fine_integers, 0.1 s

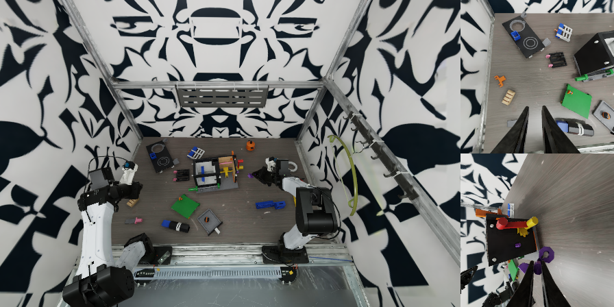R 369 -196 99, 50 64 -58, -10 -63 -77, 12. L 239 353 208, 62 -6 -78, -10 -99 0, 23. Camera -129 -46 891, 63 -2 -77, -1 -100 1
36942,-19562,9884,-22146,3911,-5393,1158,23889,35289,20849,29313,-1528,10232,2295

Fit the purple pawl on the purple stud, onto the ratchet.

37868,-19106,10741,-20774,6139,-3486,0,23906,35269,20858,29296,-1536,10244,2297
